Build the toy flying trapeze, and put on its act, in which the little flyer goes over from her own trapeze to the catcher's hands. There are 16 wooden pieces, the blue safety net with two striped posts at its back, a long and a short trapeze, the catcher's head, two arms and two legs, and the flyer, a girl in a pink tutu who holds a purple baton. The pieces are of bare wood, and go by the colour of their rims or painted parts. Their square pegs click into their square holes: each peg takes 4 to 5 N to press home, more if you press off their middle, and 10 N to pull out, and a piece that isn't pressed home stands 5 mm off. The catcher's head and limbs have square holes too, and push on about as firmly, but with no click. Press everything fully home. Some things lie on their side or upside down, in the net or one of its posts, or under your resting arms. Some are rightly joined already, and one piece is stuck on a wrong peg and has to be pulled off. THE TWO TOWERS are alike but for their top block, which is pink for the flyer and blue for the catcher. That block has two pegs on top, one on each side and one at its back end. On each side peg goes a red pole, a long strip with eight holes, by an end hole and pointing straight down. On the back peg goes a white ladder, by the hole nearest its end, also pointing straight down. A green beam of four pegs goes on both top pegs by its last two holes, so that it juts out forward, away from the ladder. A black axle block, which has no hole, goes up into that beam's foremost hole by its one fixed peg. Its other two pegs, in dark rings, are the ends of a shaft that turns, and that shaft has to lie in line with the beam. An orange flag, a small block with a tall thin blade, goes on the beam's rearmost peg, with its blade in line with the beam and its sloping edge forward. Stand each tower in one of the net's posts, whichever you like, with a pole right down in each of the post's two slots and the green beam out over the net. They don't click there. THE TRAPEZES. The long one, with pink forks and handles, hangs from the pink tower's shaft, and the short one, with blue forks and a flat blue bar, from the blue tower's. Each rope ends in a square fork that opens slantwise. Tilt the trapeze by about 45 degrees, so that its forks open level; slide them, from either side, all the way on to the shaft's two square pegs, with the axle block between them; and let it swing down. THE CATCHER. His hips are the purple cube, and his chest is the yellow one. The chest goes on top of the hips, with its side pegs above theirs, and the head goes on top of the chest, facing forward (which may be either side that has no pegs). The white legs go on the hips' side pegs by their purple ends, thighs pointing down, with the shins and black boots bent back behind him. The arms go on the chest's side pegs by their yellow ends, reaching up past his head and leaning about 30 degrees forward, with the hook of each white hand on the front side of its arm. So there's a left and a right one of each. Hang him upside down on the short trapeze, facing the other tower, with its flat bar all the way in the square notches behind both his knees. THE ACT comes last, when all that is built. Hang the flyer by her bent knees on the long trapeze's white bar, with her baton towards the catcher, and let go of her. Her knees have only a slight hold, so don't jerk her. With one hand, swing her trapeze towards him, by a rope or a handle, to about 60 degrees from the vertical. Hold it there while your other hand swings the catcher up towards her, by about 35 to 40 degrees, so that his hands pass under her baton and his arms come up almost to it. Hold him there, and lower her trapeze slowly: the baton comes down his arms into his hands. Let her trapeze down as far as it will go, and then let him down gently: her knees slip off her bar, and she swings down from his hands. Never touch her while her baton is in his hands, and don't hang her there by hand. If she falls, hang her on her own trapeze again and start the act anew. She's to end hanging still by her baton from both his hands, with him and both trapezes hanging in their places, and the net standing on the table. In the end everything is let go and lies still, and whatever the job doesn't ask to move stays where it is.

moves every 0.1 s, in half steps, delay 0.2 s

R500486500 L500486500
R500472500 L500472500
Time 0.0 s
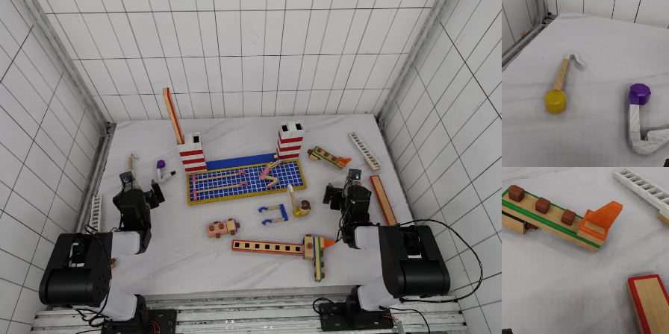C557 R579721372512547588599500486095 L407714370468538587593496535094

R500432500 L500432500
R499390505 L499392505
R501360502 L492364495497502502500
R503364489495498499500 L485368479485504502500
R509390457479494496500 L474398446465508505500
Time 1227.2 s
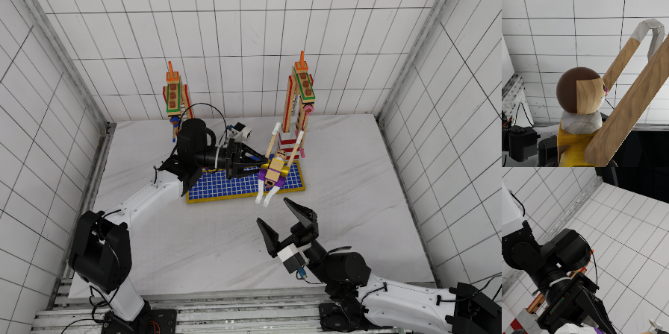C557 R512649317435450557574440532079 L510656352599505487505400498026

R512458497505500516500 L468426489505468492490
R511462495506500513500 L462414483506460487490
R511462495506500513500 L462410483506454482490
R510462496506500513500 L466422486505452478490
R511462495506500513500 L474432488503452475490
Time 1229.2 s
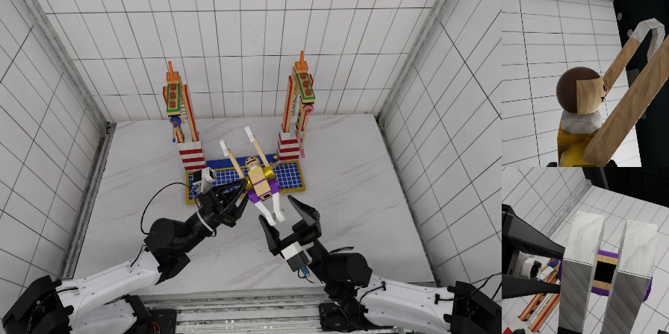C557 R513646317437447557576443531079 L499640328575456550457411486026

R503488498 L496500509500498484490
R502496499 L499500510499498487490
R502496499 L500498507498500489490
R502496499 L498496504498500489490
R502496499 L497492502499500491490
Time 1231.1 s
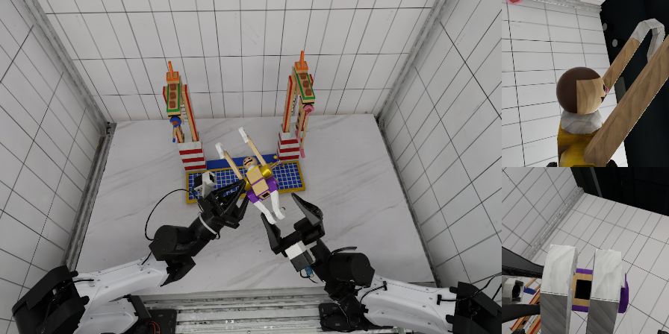C557 R514643316439444556578445530079 L498641329569451553451414485026

hold
R494498506498500504500 L498500501499500498490
R487496510496500509500 L498498497500500500490
R485494514496500512500
R488494515495500515500
R493490511496500516500
R502480503498498520500 L497498499
R500480504498498520500
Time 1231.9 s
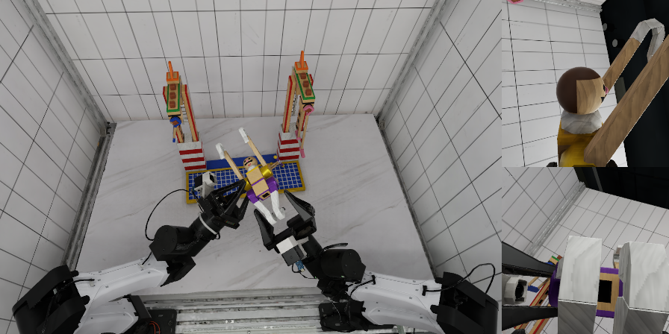C557 R510644320440445558579447531079 L498641329569451553451414485026

R499484505497498518500
R499490503497498514500
R503492501499498510500
R505494497498500508500
R503498498
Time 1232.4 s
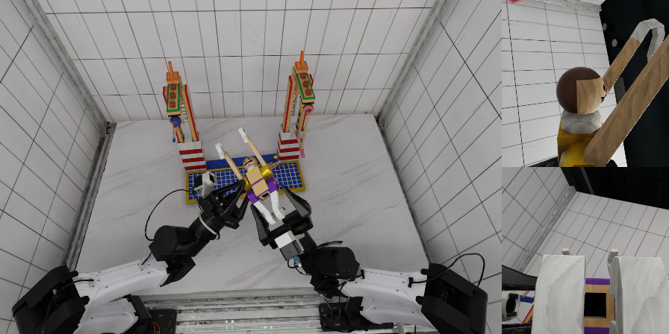C557 R509642321444441558583454532079 L498641328569451553451414485026

hold
hold
hold
hold
hold
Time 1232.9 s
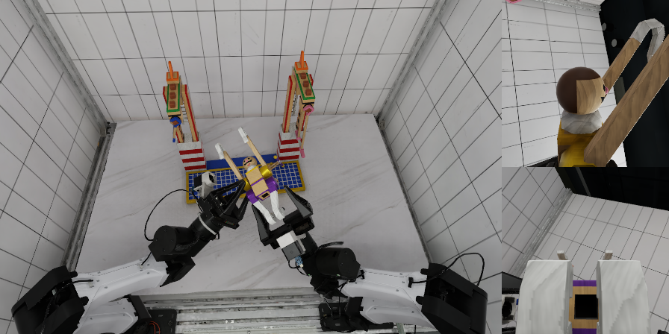C557 R509641321446440559584455532079 L498641328569451553451414485026

R498498501
R496496505
R493492507
R490490511
R489490513
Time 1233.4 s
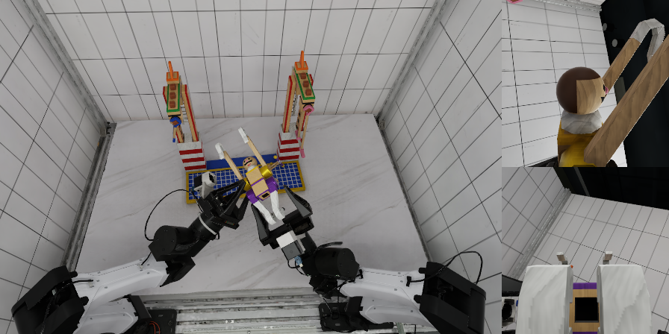C557 R509641321446440559584456532079 L498641328569451553451414485026

R488492515
R486496516
R484498517499500494500
R484500517499500494500
R485500514499498494500
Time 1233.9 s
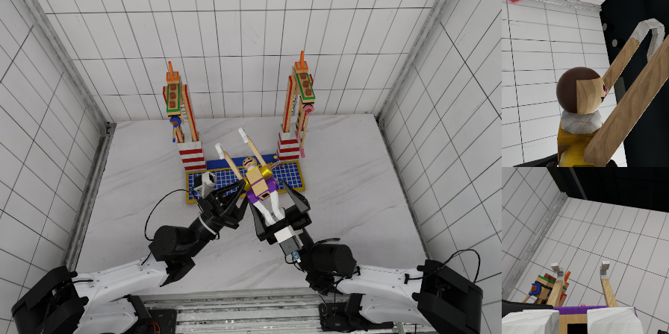C557 R507638322447438559585458532079 L498641328569451553451414485026

R487504510499498494500
R491506508500498493500
R493508507
R491508505
R493508504
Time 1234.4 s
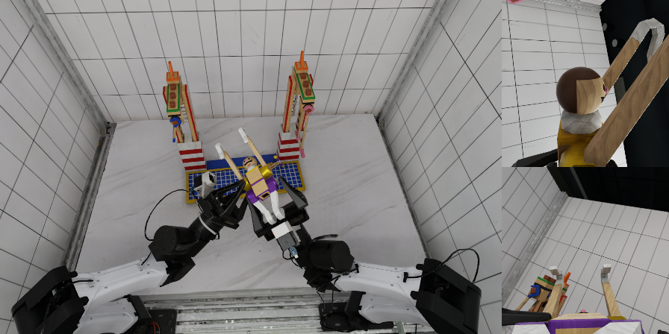C557 R506637324447438558585458532079 L498641328569451553451414485026

R493508504
R493508504
R493508504
R493508504
R494506506
R497504502
hold
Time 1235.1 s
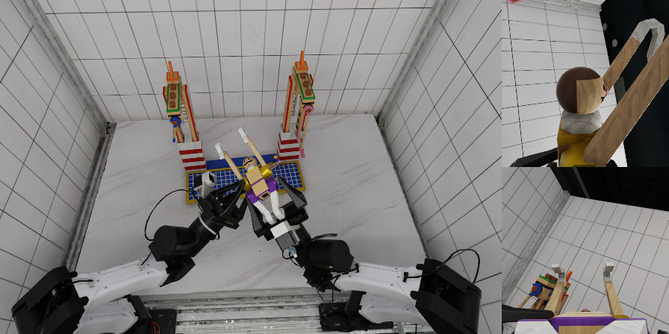C557 R506638324446440558584456533079 L498641328569451553451414485026

hold
hold
hold
R500498500500500500460
R500498500500500500460
R500498500501500502460
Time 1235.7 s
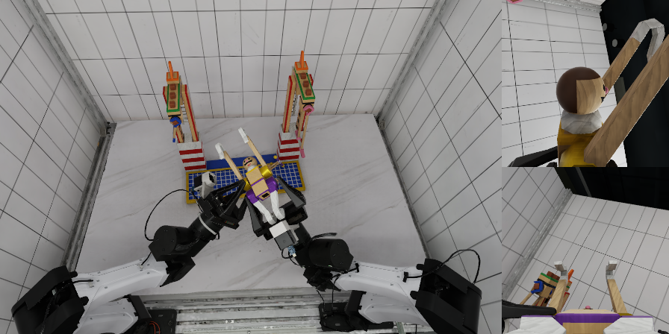C557 R505638324445440558583455533066 L498641328569451553451414485026

R503498501499502503460
R503498501499502503460
hold
hold
hold
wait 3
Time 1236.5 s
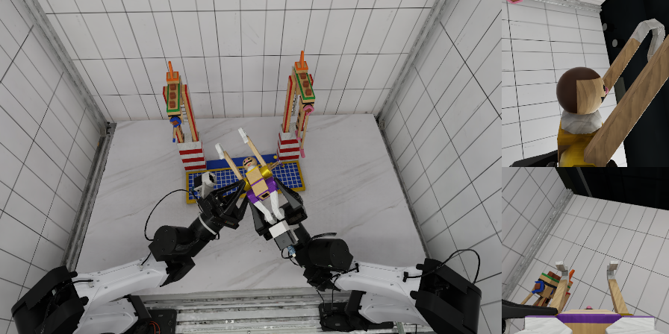C557 R505638324445440558583455533067 L498641328569451553451414485026

hold
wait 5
L500498500500500500522
L501498497500500500522
L501498497500500500519
R500494496 L502506503
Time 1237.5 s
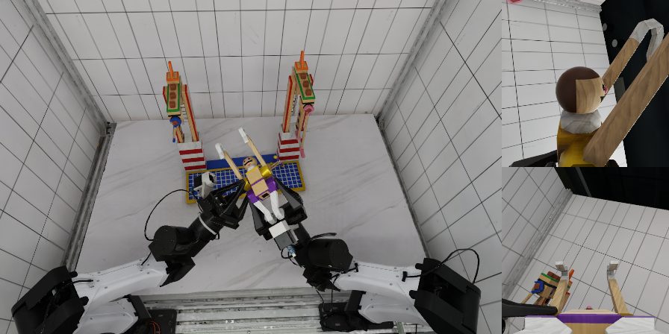C557 R506638325446441560584456532067 L498640328569450552450415485047

R498494492504496500490 L505510504
R498494492 L505510504
R498494492 L493516497
R499494494 L484524489
R499494494 L464540475
R499494494 L450550465
R499496494 L465542477
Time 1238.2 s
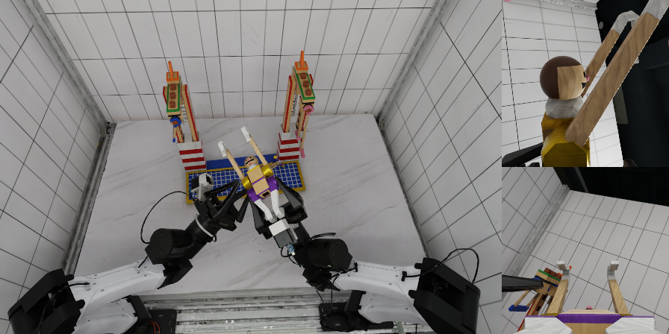C557 R506638325447441560584457532067 L495641325569449552449415484047

R499494494 L478536483496500505500
R499494494 L487532487496500505500
R498494492 L497548469499500517500
R498494492 L506552452502498527500
R499494494 L525558449509498541500
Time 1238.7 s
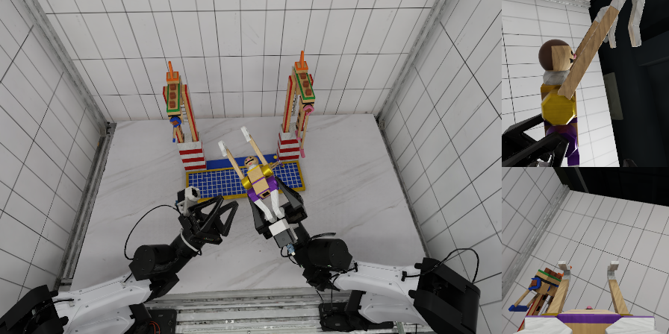C557 R506638325447441560584457532067 L487645318568447550448417483047

R499494494 L539570464512494554500
R499494494 L552586482514492564500
R499494494 L561598484513494572500
R499494494 L561594481516498572500
R499494494 L556584477519500570500
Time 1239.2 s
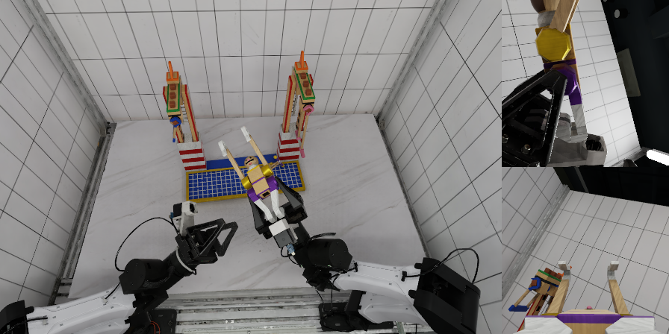C557 R506638325447441560584457532067 L491650306581458541468410472047

R498494492 L550574474524504565500
R499494494 L546574472525506564500
R499494494 L541574471527508563500
R499496494 L537574468529508562500
R498494492 L530570468530510561500
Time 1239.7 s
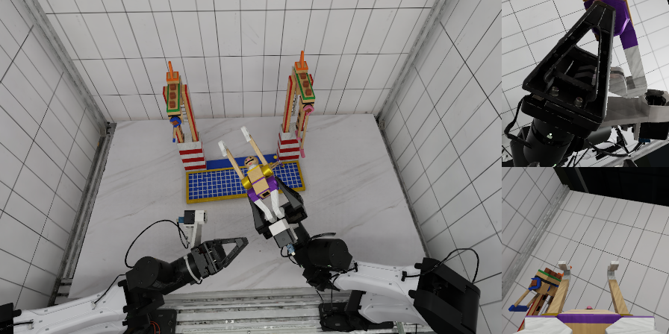C557 R506638325447441560584457532067 L498658299592480532495409458047

R499494494 L525570468532512560500
R509504495501496497490 L519568470533514557505
R517512494498498497490 L515568467534516556505
R518540503492498491490 L509564469532516553500
R516568511485498488490 L504558472529516548500
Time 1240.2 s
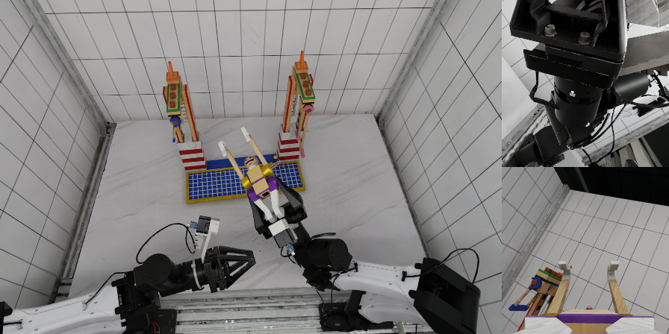C557 R506638325446441561584456532067 L501664293597499522512420442051

R505586520482500485490 L501552478526514543500
R497596523481500481490 L499550479524514539500
R496596524480500479490 L496546479524514539500
R497598525482502478490 L496544479525514537500
R498570515486500485490 L496538486519510531500
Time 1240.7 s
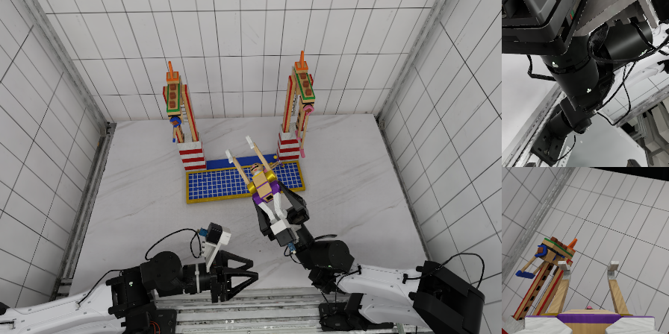C557 R508652330443453568581451533067 L502669288598515513520434428051

R496572512490500483490 L494540487519512531500
R498576508492500479490 L492542486520512532500
R499586510492502475490 L490538483523514533500
R496590505495500465490 L486538481527518537500
R492584498502498461490 L483542480529522541500
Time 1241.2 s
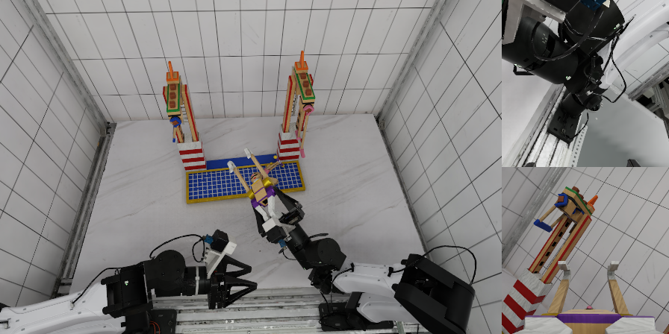C557 R507670335440471574572441536067 L500671285596527507521448417051

R492560495503496470490 L485540483524518535500
R487560489507494465490 L481544484525520537500
R484556486512492462490 L475546482528524539500
R479558480517488455490 L471540483534528540500
R474560476519484451490 L469536484537530541500
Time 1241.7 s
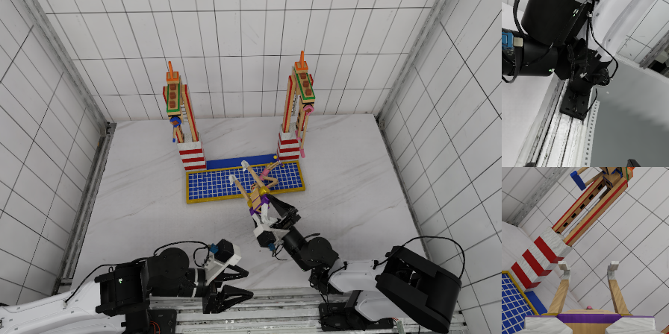C557 R505681335435483574559427535067 L498673282592539502517463408051

R471548471525480452490 L464540487538532543505
R467542469527478453490 L462540491539534544505
R463536466528476454490 L459538494538534543500
R461528463531474458490 L457536498538534543500
R456518463533470461490 L455536504538534543500
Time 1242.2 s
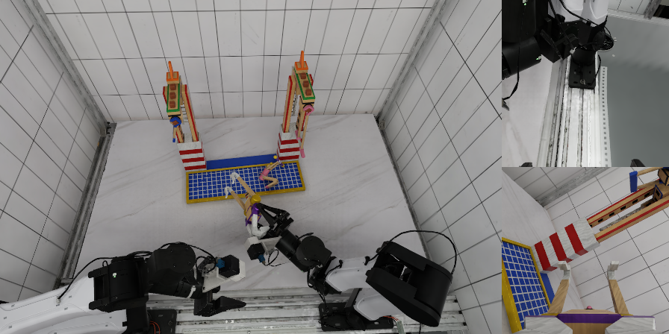C557 R500692332425497567528408528067 L495673279583556495500491400055

R452510459536466464490 L453532508539536542500
R449504459536464466490 L454528514538536540500
R448502457537462468490 L452528518538536540500
R449504454538462470490 L454528524537536541500
R449504454539460472490 L454526528537536541500
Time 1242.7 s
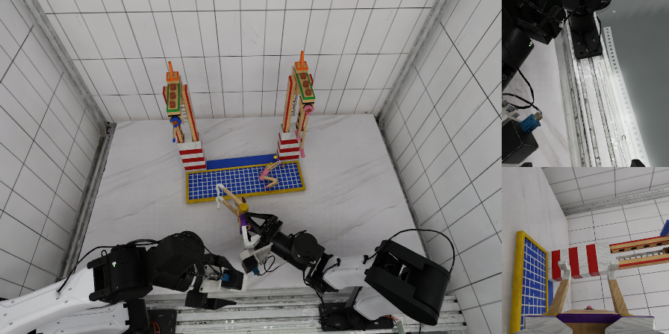C557 R493695328415504553503401512067 L490674282571570495480514403055

R447508455538458474490 L455524537538536543500
R446510458538456477490 L452524541538536543500
R450518467533460482490 L450524552539536544500
R453526477528462485490 L447526556537534545500
R466528486521472492490 L447526563536534548500
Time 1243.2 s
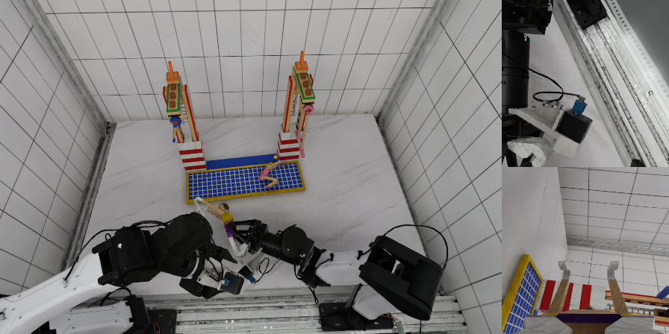C557 R484697323407509537487401492067 L487673289560580500459530414055

R479518492516480500490 L447528567535534549500
R489496493513486506490 L443530575533534550500
R493478493511490510490 L440532579532532553500
R493466493510492513490 L448528553520524544500
R496468493507492512490 L449530550515522544500
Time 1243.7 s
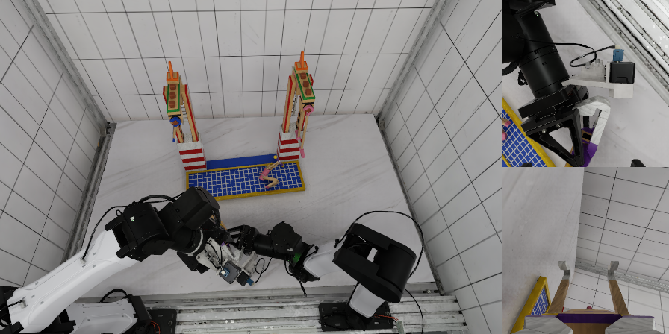C557 R480706323405516528479403486067 L483673305544589511439539432055

R496472493506494510490 L449530550513520544500
R496474493506494510490 L447530556513518544500
R496476493506494510490 L455528534506514536500
R496474493506494510490 L458530523504510533500
R496476493505494509490 L460530520500508531500
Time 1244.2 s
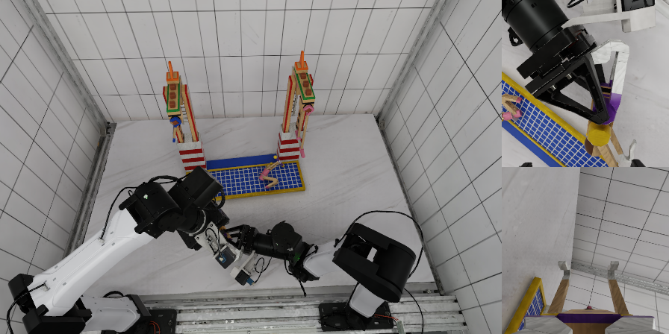C557 R480705322405515527481403485067 L479676317532593519426537444055

R498478492505494509490 L462530523500506531500
R498478492505494509490 L464532522497504530500
R498480492505494509490 L467528515497504525500
R498480492505494509490 L470522512496502524500
R498480492505494509490 L475524508495500522500
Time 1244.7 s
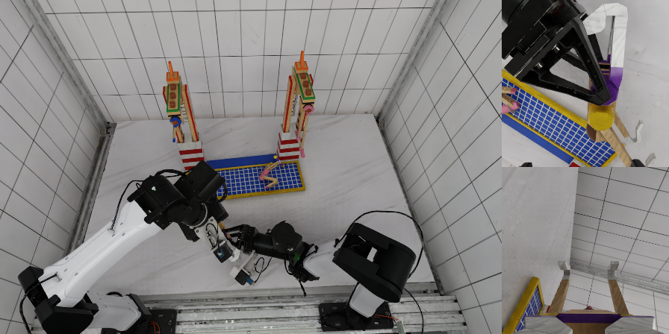C557 R480705323405514527481403484067 L477678322524594522420532450055

R498480492505494509490 L478528506494500520500
R498480492505494509490 L479532504492500521500
R499484494504496507490 L478530502491500520500
R500488496503496505490 L476528498491498520500
R500490496502496503490 L474526495492498517500
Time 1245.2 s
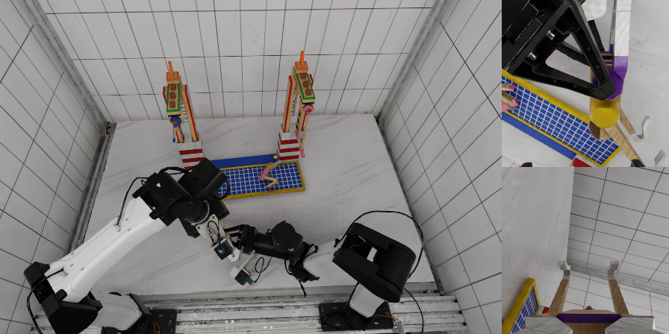C557 R480703322404512527483403483067 L477680324522595523418531452055

R500490496 L474522492492496517500
R500490496 L474522492492496517500
R500490496 L471524492490496518500
R501490497 L473524491490498518500
R501490497 L473524491490498518500
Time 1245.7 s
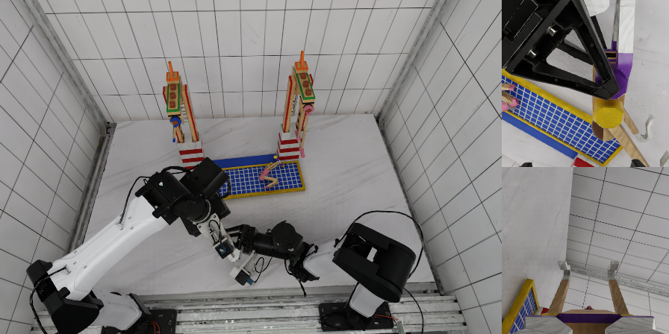C557 R480703322404512526483403483067 L477680325522595524418531452055

R499490498 L473524491490498518500
R499490498 L472524489489498516500
R499490498 L472524489489498516500
R499490498 L473524491489496516500
R499490498 L474524488489496516500
R499490498 L474524488489496516500
R500490500 L474524488489498516500
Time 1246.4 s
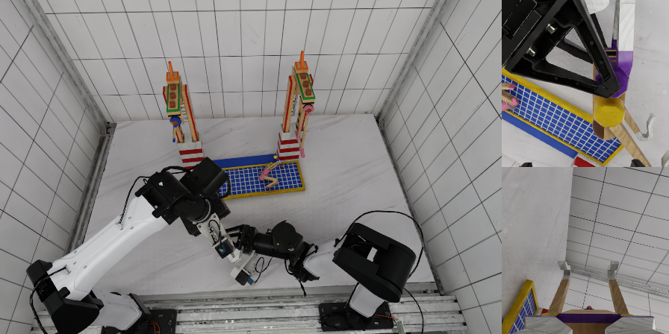C557 R480703322404512525483403483067 L477680325522595524418531452055

R500492500 L474524488489498516500
R500492500 L474524488489498516500
R500492500 L463532485484496524500
R500492500 L456540482483494529500
R500492500 L452542483480494533500
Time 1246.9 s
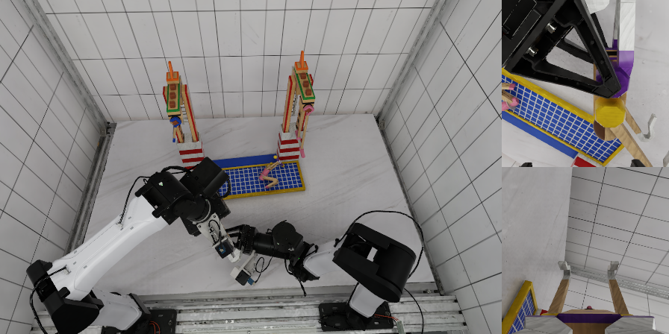C557 R479703322404512525484403483067 L477680325521595524418531452055

R500494500 L459536483483496527500
R500494500 L464528482486496523500
R500494500 L467520485488496519500
R500494500 L481508488494498509500
R500494500 L496498493499500498500
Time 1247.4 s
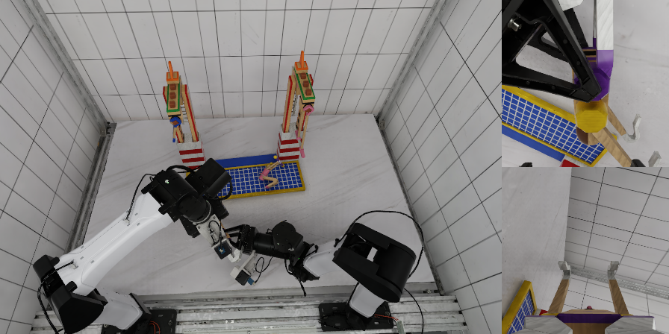C557 R479703322404511525484403483067 L474683325514597520416523450055

R500494500 L496498493
R500494500 L494500490
R500494500 L487504487493500504500
R500494500 L486508485493500507500
R500494500 L485510483491500508500
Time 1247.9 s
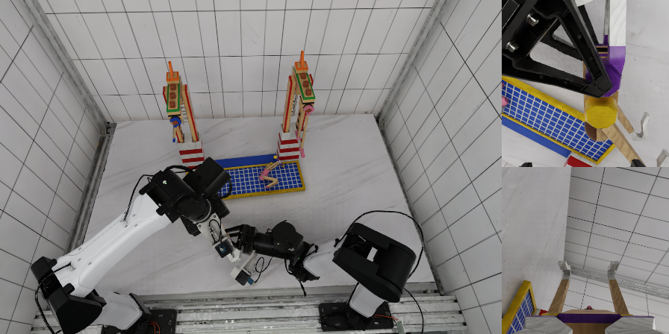C557 R479703322404511525484403482067 L476682326518596523417527451055

R500496500 L483510484491500508500
R500494500 L483510484491500508500
R500496500 L483510484491500508500
R500496500 L483510484491500508500
L483510484491500508500
L484510486493500507500
L488508488494498506500
L493506493496498505500
L494506494
L495504496
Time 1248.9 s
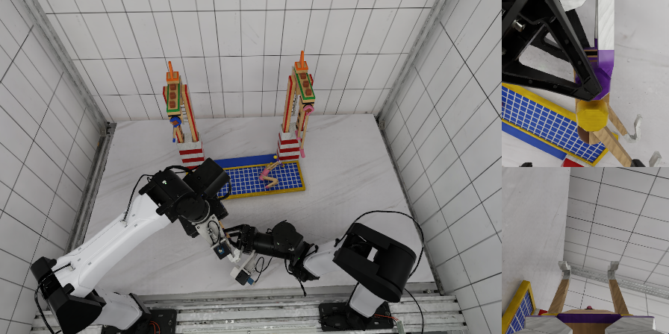C557 R479702322404511525484403482067 L474682324516597521417524450055

L495504496
L496504498
L496504498
L496504498
L496504498
L496504498
L496504498
L496504498
L499504498
hold
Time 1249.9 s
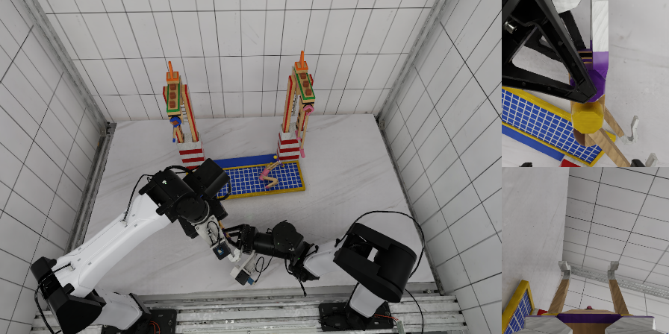C557 R479702322404511525485403482067 L474682324515597520416523450055

hold
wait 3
L501512502
L500520504
L503526505499500498500
L506522510
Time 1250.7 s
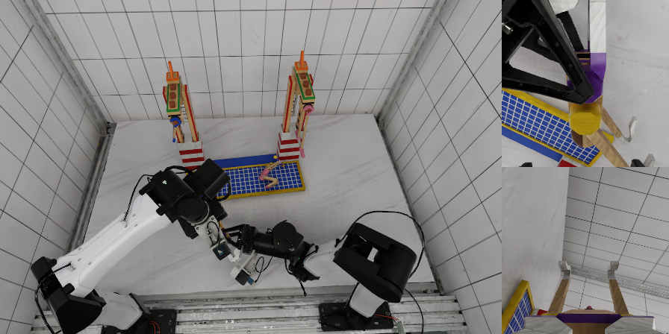C557 R479702322404511525485403482067 L473684323514597519416521449055

L509516511504500495500
L510512513503500493500
L509508511503500493500
L508508509503500493500
L508510509503500493500
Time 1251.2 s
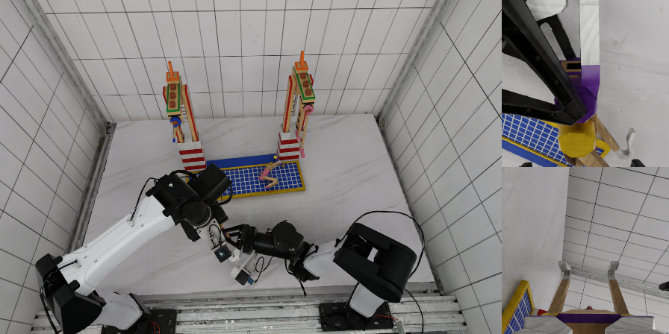C557 R479702322404511525485403482067 L474689324513597518416521449055

L507506507503500493500
L507500507503500493500
L506494506503500493500
L503494505501500495500
L503494505
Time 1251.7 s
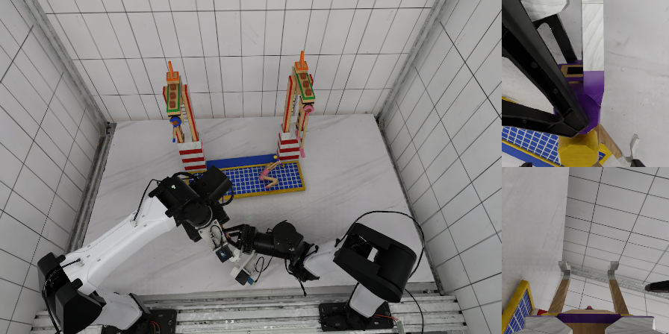C557 R479702322404511525485403482067 L474690324514597519417521449055

L502494503
L504494502
L504494502
L504494502
L504494502
L504494502
L504494502
L504494502
L502494503
L501496502
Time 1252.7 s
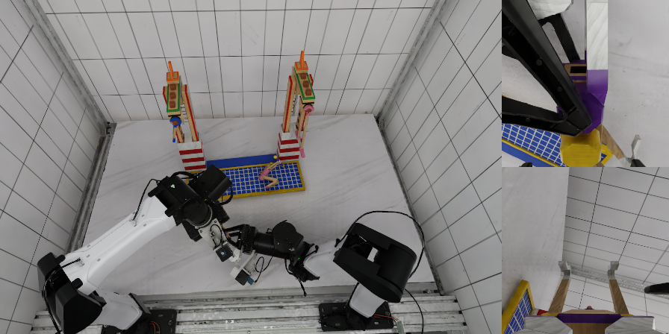C557 R479702322404511525485403482067 L475690325515597518417522449055

L501496502
L501496502
L500496500
L500496500
L500496500
L500496500
L500496500
L500496500
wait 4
L501504502
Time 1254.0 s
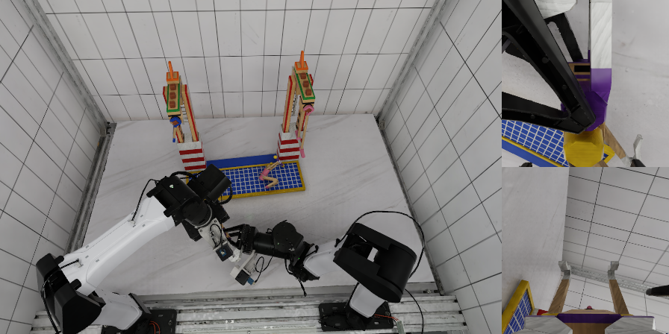C557 R479702322404511525485403482067 L475690325516597519417524449055

L501508502
L502514503
L502520503
L502522503
L502522503
L502518503
L502518503
